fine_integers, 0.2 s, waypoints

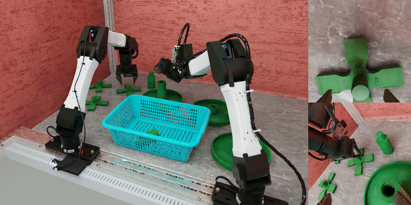R 445 132 176, 52 78 -34, 57 -61 -54, 75. L 510 353 55, 25 13 -96, 49 -87 1, 62. Camera -559 -265 618, 80 35 -49, 40 -92 -1
44454,13195,17595,-20222,-3810,-10100,7527,50998,35315,5466,-29527,-7737,-4290,6190

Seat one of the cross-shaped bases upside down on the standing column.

44503,13161,17651,-20190,-3818,-10097,7596,51370,35446,2736,-29548,-7620,-3959,4056
